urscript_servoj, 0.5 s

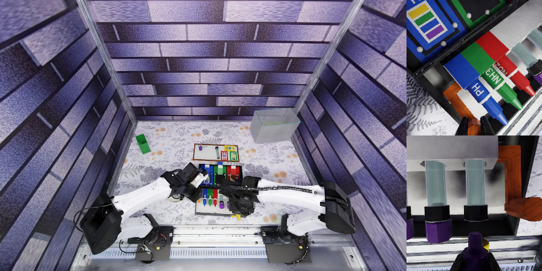R joints 68 81 55 -63 -2 72, 83 -94 82, -3 1 -100, -8 -100 -1, 22. L joints -45 70 41 -39 16 -11, 154 87 83, 8 -45 -89, -62 -72 30, 14. Camera -143 68 886, 65 0 -76, 0 -100 0
servoj([1.1789, 1.4218, 0.9540, -1.1039, -0.0354, 1.2522]) # right
rq_move(194) # right
servoj([-0.7936, 1.2219, 0.7098, -0.6778, 0.2783, -0.1988]) # left
rq_move(217) # left

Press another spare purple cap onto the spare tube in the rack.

servoj([1.1600, 1.4370, 0.9463, -1.0914, -0.0417, 1.2224]) # right
rq_move(224) # right
rq_move(255) # left
